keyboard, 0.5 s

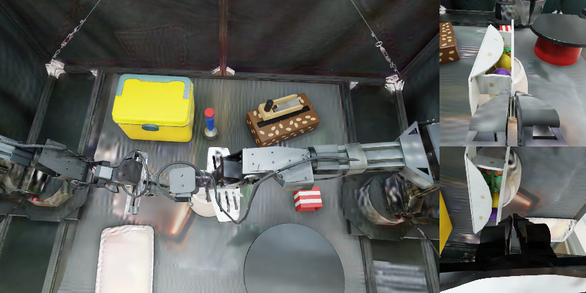R -26 673 153, -37 93 -4, 11 0 -99, 0. L -117 735 178, 91 40 -7, -6 -4 -100, 3. Camera 871, 0 93 37, 100 0 0

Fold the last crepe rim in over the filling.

R> f1 s1 L> w1 x3
